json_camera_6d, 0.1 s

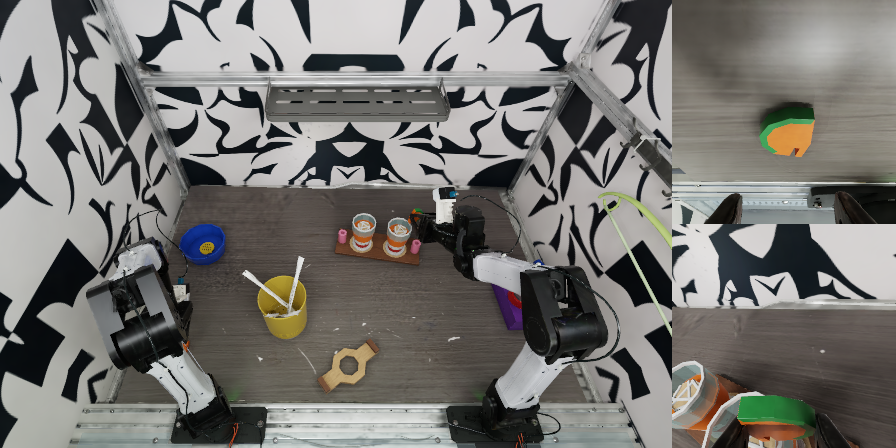R 231 -18 968, -44 -41 80, 89 -6 46, 37. L -390 275 833, 0 89 45, 100 -1 2, 52. Camera 883, 1 -64 -77
{"right": {"position": [0.231, -0.018, 0.968], "rotation": [0.141, -0.909, -0.392, 0.888, -0.059, 0.455], "gripper": 0.037}, "left": {"position": [-0.390, 0.275, 0.833], "rotation": [-0.027, -0.451, 0.892, 1.000, -0.014, 0.024], "gripper": 0.052}}

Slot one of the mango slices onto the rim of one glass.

{"right": {"position": [0.231, -0.018, 0.971], "rotation": [0.132, -0.911, -0.392, 0.886, -0.069, 0.458], "gripper": 0.036}, "left": {"position": [-0.390, 0.275, 0.833], "rotation": [-0.027, -0.451, 0.892, 1.000, -0.014, 0.023], "gripper": 0.053}}
